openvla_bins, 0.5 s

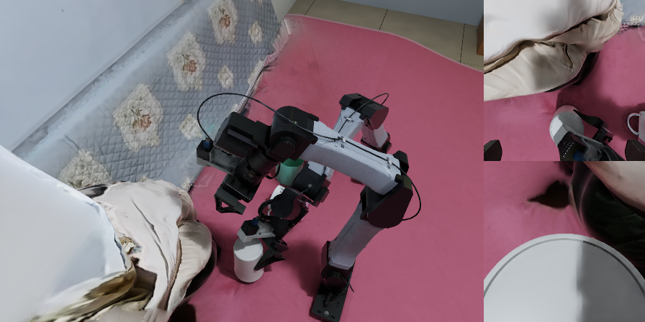R 21 247 1052, -67 72 15, -52 -60 61, 76. L -26 69 884, -43 48 76, 38 -67 64, 92. Camera 1047, 0 -69 -73

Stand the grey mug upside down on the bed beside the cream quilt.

128 132 132 127 126 128 98 128 128 128 128 128 128 255
